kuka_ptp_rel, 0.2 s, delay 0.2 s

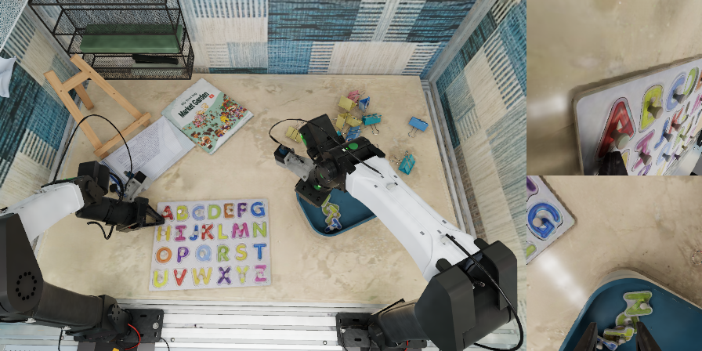R joints 26 95 75 -57 -4 -29, 308 -138 111, 16 17 -97, 82 -57 4, 28. L joints 11 97 46 -45 39 9, 248 243 18, 3 -65 -76, 6 -76 65, 0. Camera 47 -41 791, 40 2 -92, 2 -100 -1

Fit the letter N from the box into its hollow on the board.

R: PTP_REL {A1 -3.36, A2 1.80, A3 2.18, A4 -2.94, A5 -2.03, A6 -11.58}
R: GRIP(27.6)
L: PTP_REL {A1 0.16, A2 -0.17, A3 -0.19, A4 0.20, A5 0.03, A6 -0.27}
